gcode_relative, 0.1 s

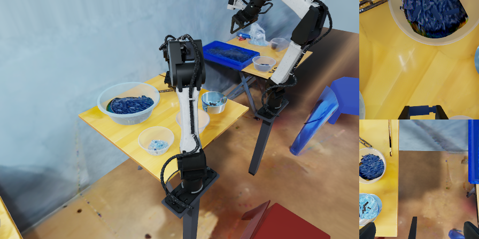R 274 -350 328, 50 1 -87, 2 -100 0, 94. L 342 -1 117, 19 -32 -93, -86 -52 1, 26. Camera -280 681 676, 52 -58 -62, -74 -67 0

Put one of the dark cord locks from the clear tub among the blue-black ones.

T2 G91 G1 X10.1 Y-23.7 Z-9.4 A-0.2 B-0.4 C-0.5 S0.0
